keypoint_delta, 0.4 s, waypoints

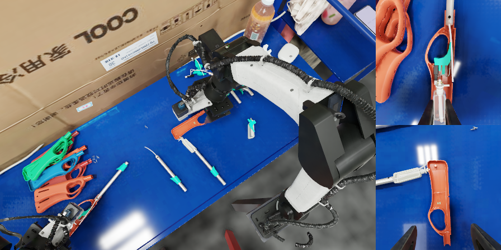R 41 682 246, -31 93 -18, -51 0 86, 66. L -307 708 -65, 6 95 31, 81 13 -57, 15. Camera 742, 1 96 29, 100 -1 0

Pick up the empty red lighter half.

R494507500503496491492498494 L500500500496499503503500497
